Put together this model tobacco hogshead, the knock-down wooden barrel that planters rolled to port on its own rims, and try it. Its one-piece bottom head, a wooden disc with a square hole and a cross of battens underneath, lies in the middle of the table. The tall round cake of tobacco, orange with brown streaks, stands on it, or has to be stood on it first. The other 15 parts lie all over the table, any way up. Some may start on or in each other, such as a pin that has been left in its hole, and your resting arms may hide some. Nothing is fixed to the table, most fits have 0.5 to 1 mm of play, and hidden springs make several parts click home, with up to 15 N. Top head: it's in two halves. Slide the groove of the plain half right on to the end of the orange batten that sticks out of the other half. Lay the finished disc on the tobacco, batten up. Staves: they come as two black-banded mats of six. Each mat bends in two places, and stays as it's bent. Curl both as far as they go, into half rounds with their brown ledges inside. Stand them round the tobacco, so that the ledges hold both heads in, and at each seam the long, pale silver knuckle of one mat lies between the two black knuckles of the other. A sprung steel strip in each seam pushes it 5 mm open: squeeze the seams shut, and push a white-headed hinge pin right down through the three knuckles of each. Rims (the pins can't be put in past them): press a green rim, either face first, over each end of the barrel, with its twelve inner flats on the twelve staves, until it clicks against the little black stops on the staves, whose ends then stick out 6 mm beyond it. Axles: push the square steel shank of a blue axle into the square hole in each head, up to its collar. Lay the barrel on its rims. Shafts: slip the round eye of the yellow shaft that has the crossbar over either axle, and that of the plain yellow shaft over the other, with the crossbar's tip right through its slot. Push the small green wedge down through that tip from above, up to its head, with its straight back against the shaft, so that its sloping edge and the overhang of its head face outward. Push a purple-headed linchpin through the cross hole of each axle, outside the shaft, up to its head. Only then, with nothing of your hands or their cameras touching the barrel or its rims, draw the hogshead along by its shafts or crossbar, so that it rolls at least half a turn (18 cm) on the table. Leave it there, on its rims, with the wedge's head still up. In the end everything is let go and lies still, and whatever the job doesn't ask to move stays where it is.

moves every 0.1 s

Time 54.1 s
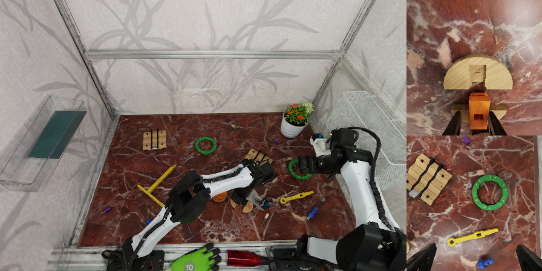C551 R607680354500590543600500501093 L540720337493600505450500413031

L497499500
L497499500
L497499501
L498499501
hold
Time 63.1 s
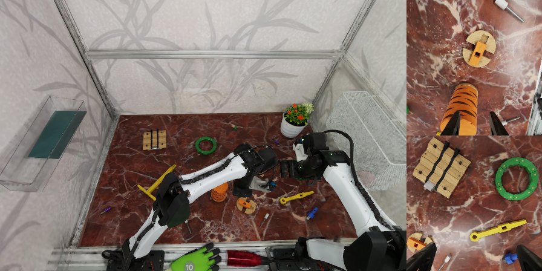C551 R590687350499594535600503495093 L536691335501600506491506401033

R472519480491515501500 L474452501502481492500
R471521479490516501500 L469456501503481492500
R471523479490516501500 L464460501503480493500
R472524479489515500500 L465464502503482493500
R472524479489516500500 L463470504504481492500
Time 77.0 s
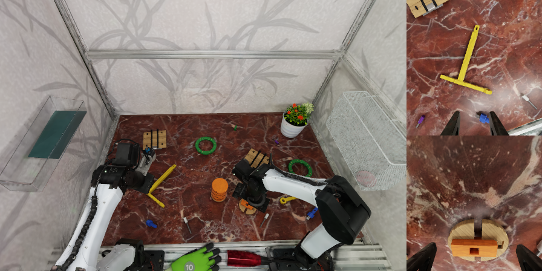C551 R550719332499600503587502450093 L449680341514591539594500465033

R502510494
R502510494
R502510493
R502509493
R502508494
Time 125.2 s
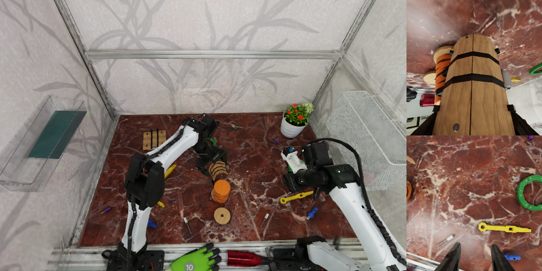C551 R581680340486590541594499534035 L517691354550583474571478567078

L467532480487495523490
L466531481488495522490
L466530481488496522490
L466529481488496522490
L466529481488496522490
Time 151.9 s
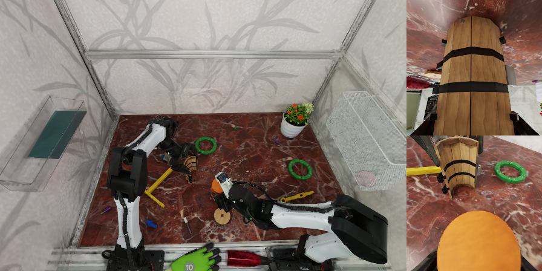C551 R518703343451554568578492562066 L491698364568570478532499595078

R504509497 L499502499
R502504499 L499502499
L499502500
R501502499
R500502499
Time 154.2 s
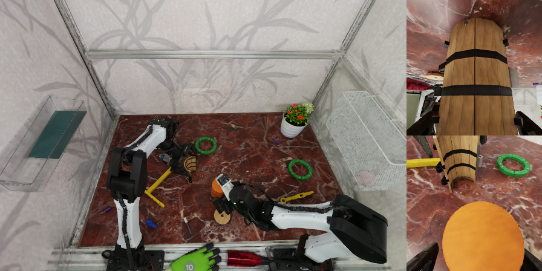C551 R519705342451556566577493563088 L490699364566572478531500595092

R512482486 L494492504
R514480482 L487485506
R517485481 L485478506
R520489480500502497500 L483475505
R520494480497498494500 L486476500
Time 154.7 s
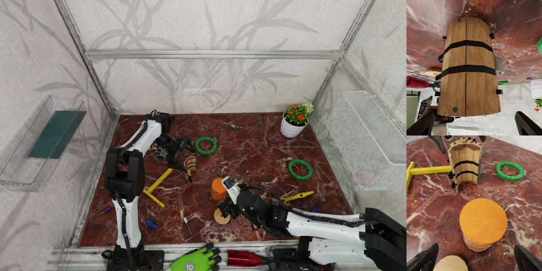C551 R523696334448554566576494564088 L487692367567572482530496595092

R520498481495494491500 L489476496497501501500
R517505479493489488500 L490477495496501501500
R511508476491484486500 L489477496496501501500
R507510475490480485500 L491485496496501501500
R503508476490478486500 L494495495495501501500
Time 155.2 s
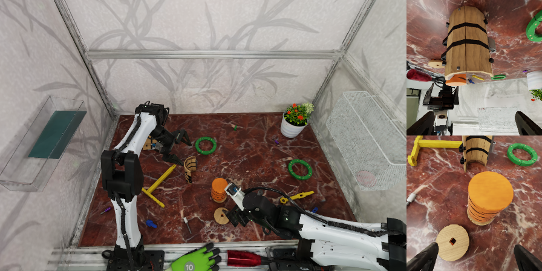C551 R528699326448567553566491575088 L484681368567572483530494595092

R500509477490477487500 L497504494494501501500
R498510477490476487500 L498506497495501501500
R496512480490477488500 L498506499496501500500
R494513484491479489500 L498506500497501500500
R494510487492481491500 L498507500497500500500
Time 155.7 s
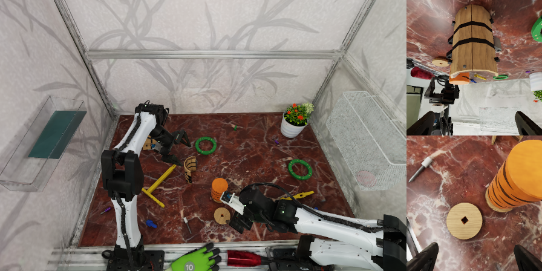C551 R529705320451581532545492589088 L483682366567572480531497595092

R493507491494485494500 L499506500
R492503495496488497500 L500503500
R492502497497490498500
R492502499498492499500
R491501500498492499500
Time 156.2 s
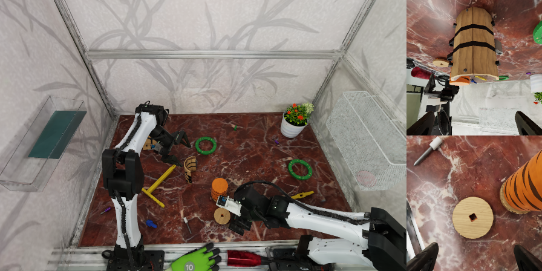C551 R528710318454586522535495594088 L483682366567572479531499595092

R492500500498493500500
R492496501499495501500
R493494501500496502500
R493492501501497502500
R493493501500497502500
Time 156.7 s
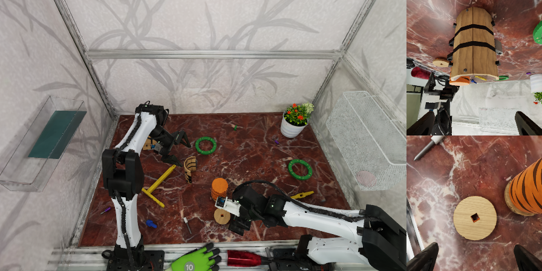C551 R527711318455587519532496595088 L483682366567572479531499595092

R493493502500497502500
R493493501500497502500
R495494501
R498497500
hold
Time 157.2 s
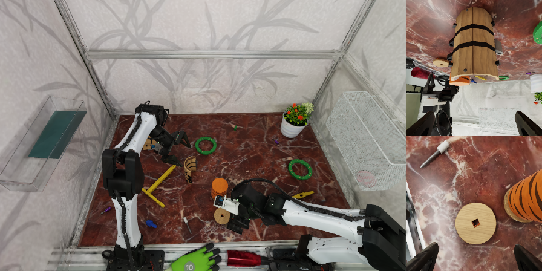C551 R525709318452586518529496596088 L483682366567572479531499595092

hold
R502501499
hold
hold
hold
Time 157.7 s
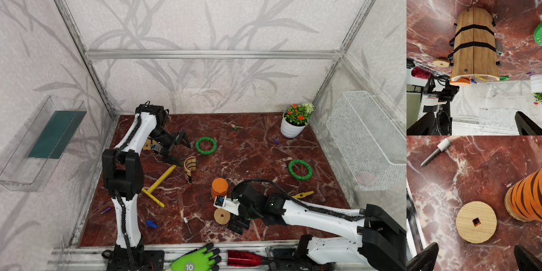C551 R526709318453586518529496596088 L483683366567571479531499595092

hold
R495507502501502500500
R490514503501503500500
R487519504501504500500
R487518506501505501500
R489515506502505502500
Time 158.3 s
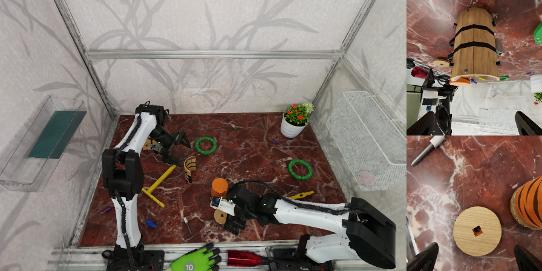C551 R523715319455587517531498595088 L483683366567571479531499595092

R492510505503505502500
R494510503503504502500
R496511502502503501500
R498514502501503500500
R500513500
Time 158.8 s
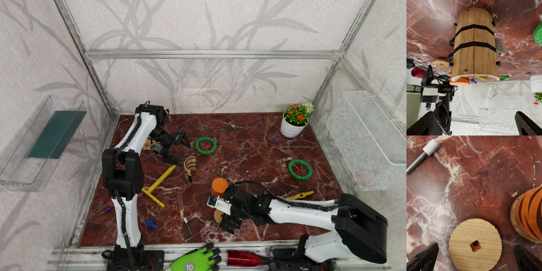C551 R520717321453586519533497594088 L483683366567571479531499595092

R500513500
R499513500
R501513499
R502510498
R503507498
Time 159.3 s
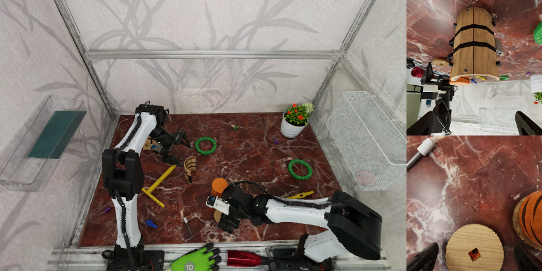C551 R519719321453586519533497594088 L483683366567571479531499595092

R503507498
R504507498
R504507497501502499494
R504507498501501499494
R502504499501501500488
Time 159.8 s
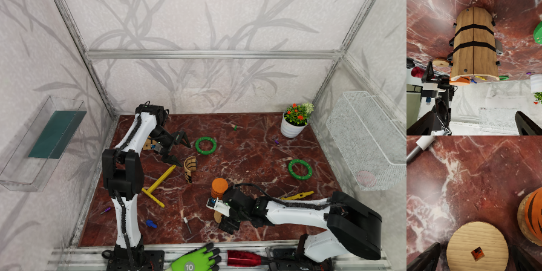C551 R519720320453586520534497594080 L483683366567571479531499595092

R500501501501501500488
R499500501500500500488
R500500500500500500488
R500500500500500500488
R500500500500500500488
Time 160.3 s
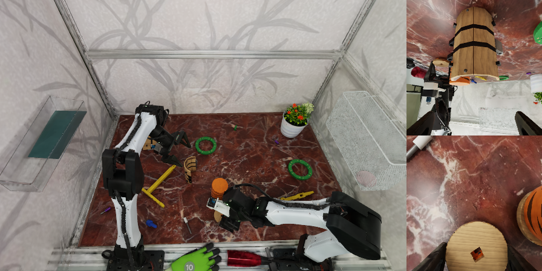C551 R519720321454586521535496594066 L483683366567571479531499595092

R500500500500500500494
R500500500500500500494
R500500500500500500494
R500500500500500500504
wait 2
R502489500 L501492498503502500460
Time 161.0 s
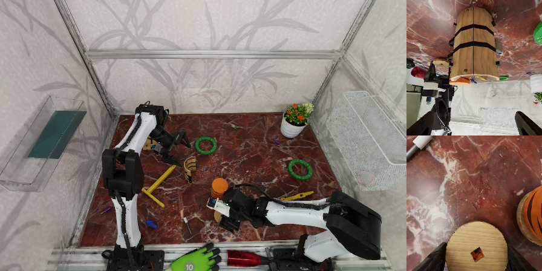C551 R519720321454586521535496594066 L483683366567571479531499595084

R504479500 L502483497507504500460
R505467498 L503478494514507500461
R503457497 L503473492521509500483
R502453497 L504470489527511500491
R505456495 L504471487531512500500
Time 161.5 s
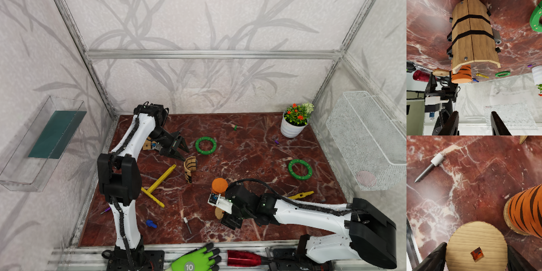C551 R520709320452585522535496594066 L484678363567572484536486592037

R509460492 L503476488532512500500
R510461492 L503482491533512500500
R509462494497501500500 L504485492533512500500
R507463498495502502500 L505485493534512500500
R506468499491504507500 L505485493535511500500
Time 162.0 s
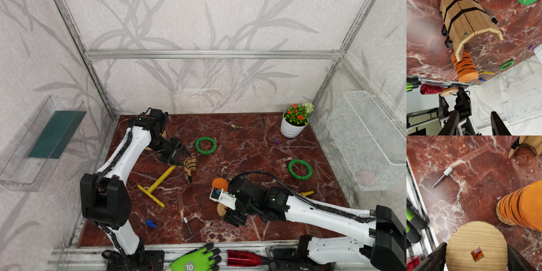C551 R521696319452585521536497593066 L486675355568573496547461579037

R504472500487505512500 L505485494536510499500
R502473499484506516500 L505485495537510499500
R498472498482505519500 L506484496537510498500
R495470497482504521500 L507483498537509498500
R494469497482504522500 L507482498538509497500
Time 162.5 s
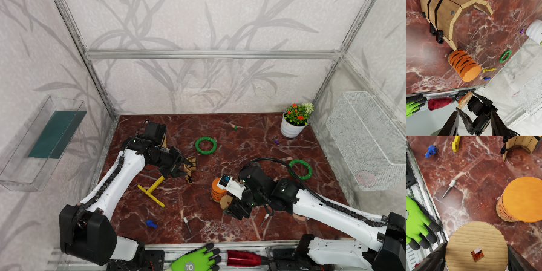C551 R523690322440579512545520587066 L488674347571570511553438558037

R492468497482504523500 L508481498538508497500
R491467499483504524500 L508480498538508496500
R491468500483504524500 L508478499539507495500
R492469500483504524500 L508477499539507495500
R492471500483503524500 L508476499540506494500
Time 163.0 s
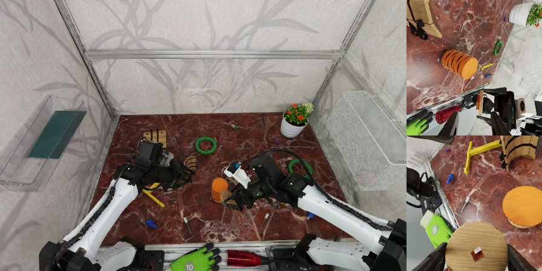C551 R522682324424565505546548575066 L491674339576560523553421531037

R493471500483503524500 L509474499540506493500
R493470501483503524500 L509473499540505492500
R493469502484503524500 L509470499540504491500
R493468503485503524500 L509468498540503490500
R494468503485503525500 L509466498541503489500
